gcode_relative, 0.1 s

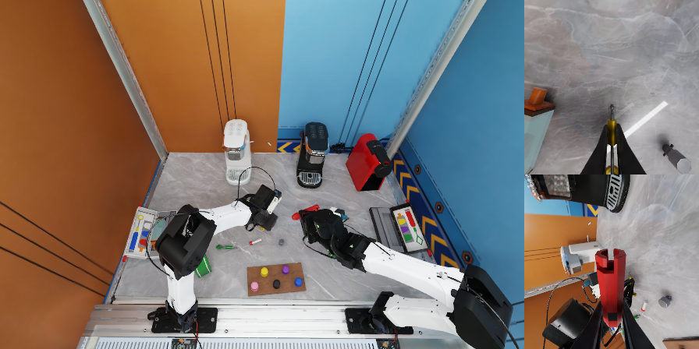R 292 -77 163, 79 37 -50, -45 -21 -87, 24. L 345 37 36, 35 -31 -88, -60 -80 4, 11. Camera -123 59 877, 64 1 -76, 1 -100 0

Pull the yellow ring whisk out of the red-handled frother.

T1 G91 G1 X0.0 Y0.0 Z0.0 A0.0 B0.0 C0.0 S0.5
T2 G91 G1 X-0.2 Y0.2 Z-4.0 A0.0 B0.2 C0.0 S0.0
